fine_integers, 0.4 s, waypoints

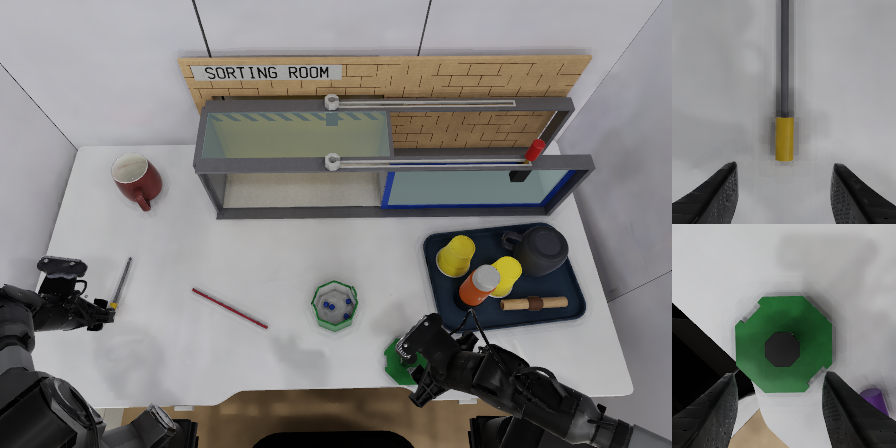R 119 -157 97, 23 25 -94, 71 -71 -1, 46. L 217 453 67, 26 -2 -96, -11 -99 -1, 51. Camera 2 2 868, 45 -1 -89, 0 -100 1
11931,-15651,9656,-27354,-11272,-4766,4582,21729,45279,6673,31012,-1735,4155,5146

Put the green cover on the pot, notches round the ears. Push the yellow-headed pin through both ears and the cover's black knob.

13306,-14244,4187,-27353,-11265,-4764,4466,22947,45140,1583,30968,-1587,4195,3366
